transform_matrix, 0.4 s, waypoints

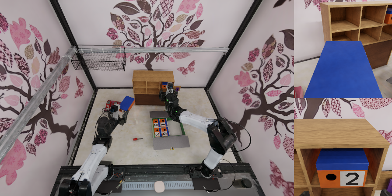R 481 -93 264, 99 -5 -10, -5 -100 1, 77. L 328 217 237, 90 -43 -9, -43 -90 0, 64. Camera -112 77 890, 64 -2 -77, -2 -100 1
right matrix: 0.096 -0.052 0.994 0.481 0.004 -0.999 -0.052 -0.093 0.995 0.009 -0.096 0.264; gripper: 0.077
left matrix: 0.079 -0.431 0.899 0.328 -0.040 -0.902 -0.429 0.217 0.996 -0.002 -0.089 0.237; gripper: 0.064

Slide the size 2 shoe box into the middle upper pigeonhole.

right matrix: 0.085 -0.042 0.995 0.527 -0.001 -0.999 -0.042 -0.094 0.996 0.002 -0.085 0.263; gripper: 0.076
left matrix: 0.079 -0.431 0.899 0.328 -0.038 -0.902 -0.429 0.217 0.996 0.000 -0.088 0.237; gripper: 0.060
